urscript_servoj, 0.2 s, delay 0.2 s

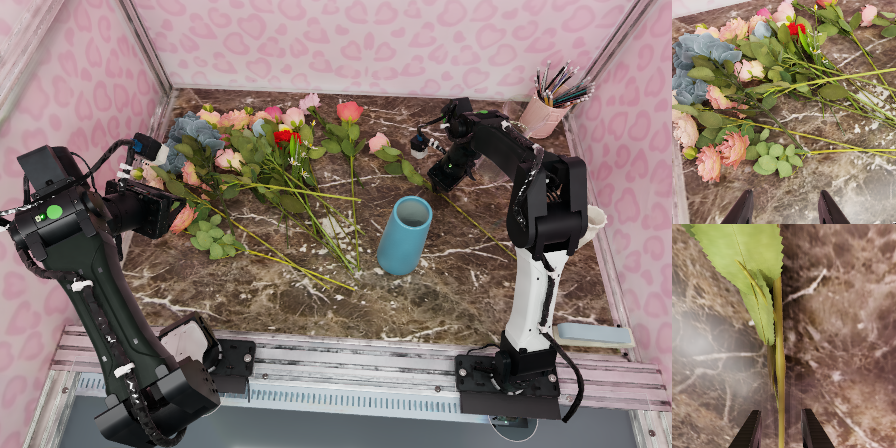R joints 13 126 99 -57 -3 -34, 426 -192 35, 7 9 -99, 73 -68 -1, 26. L joints 36 55 71 -78 36 47, 210 333 279, 65 -25 -72, -34 -94 1, 41. Camera -122 28 871, 46 3 -89, 6 -100 0
servoj([0.2274, 2.2066, 1.7226, -0.9967, -0.0494, -0.5957]) # right
rq_move(182) # right
servoj([0.6330, 0.9673, 1.2404, -1.3570, 0.6232, 0.8128]) # left
rq_move(140) # left

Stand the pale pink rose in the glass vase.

servoj([0.2294, 2.2275, 1.6757, -0.9411, -0.0425, -0.5861]) # right
rq_move(186) # right
rq_move(142) # left
